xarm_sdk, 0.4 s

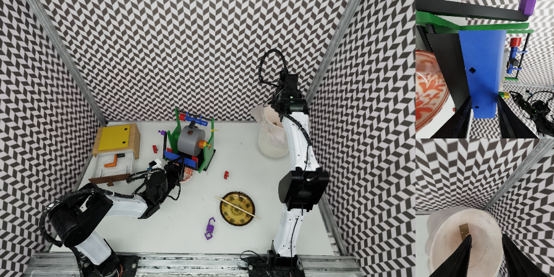R 556 -392 337, 75 -43 -50, -21 -88 43, 50. L 369 56 149, 91 -38 -14, 13 -6 99, 41. Camera -103 -68 887, 63 2 -78, 1 -100 -1
right.set_servo_cartesian([555.6, -392.1, 337.2, 139.5, -48.5, 18.9])
right.set_gripper_position(449)
left.set_servo_cartesian([369.1, 55.9, 148.8, 98.2, -0.5, 67.2])
left.set_gripper_position(371)

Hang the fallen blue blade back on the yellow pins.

right.set_servo_cartesian([555.6, -392.1, 337.4, 139.5, -48.5, 18.8])
right.set_gripper_position(459)
left.set_servo_cartesian([373.0, 54.1, 147.8, 98.3, -0.6, 67.6])
left.set_gripper_position(346)
